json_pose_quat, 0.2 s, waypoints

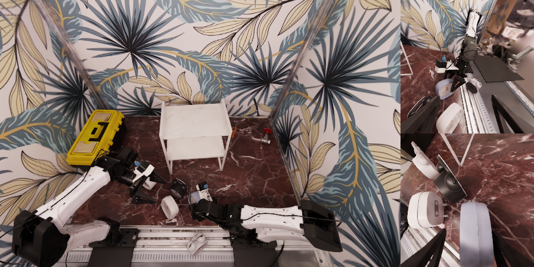R 126 -60 75, 47 52 -71, 40 -85 -35, 73. L 125 88 247, -33 -92 -19, -91 26 32, 86. Camera -104 -67 889, 62 -1 -78, 0 -100 1
{"right": {"position": [0.126, -0.060, 0.075], "rotation": [0.236, -0.914, -0.144, -0.297], "gripper": 0.073}, "left": {"position": [0.125, 0.088, 0.247], "rotation": [0.572, 0.544, -0.549, 0.275], "gripper": 0.086}}

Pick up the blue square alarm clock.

{"right": {"position": [0.124, -0.067, 0.066], "rotation": [0.224, -0.917, -0.152, -0.292], "gripper": 0.065}}
